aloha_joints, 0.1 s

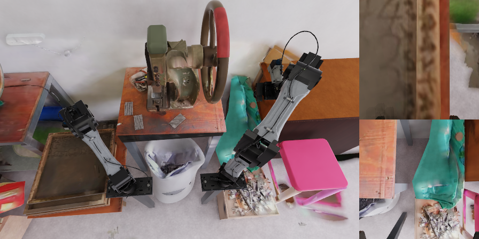R joints -41 89 110 -89 -18 -36, 268 -382 314, 47 0 -88, -1 -100 -1, 92. L joints 34 146 89 -16 -27 -52, 358 557 -118, -4 51 -86, 100 2 -3, 55. Camera -175 2 919, 50 -3 -87, -6 -100 0
[0.596, 2.541, 1.546, -0.281, -0.463, -0.916, 0.60, -0.712, 1.547, 1.916, -1.552, -0.315, -0.632, 1.00]

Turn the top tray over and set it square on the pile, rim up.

[0.594, 2.553, 1.545, -0.277, -0.480, -0.911, 0.58, -0.712, 1.547, 1.916, -1.552, -0.315, -0.632, 1.00]
